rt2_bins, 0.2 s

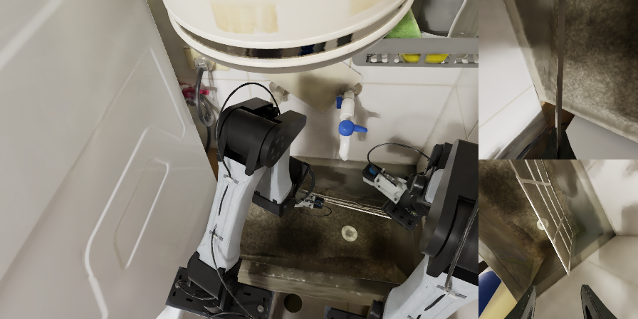R 306 -170 228, 38 21 -90, 85 -46 25, 46. L 337 118 134, 56 23 -80, -83 7 -56, 3. Camera -108 -26 969, 51 27 -82, 28 -95 -14

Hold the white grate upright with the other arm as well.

0 134 129 112 119 136 151 125 128 128 130 128 131 129 254
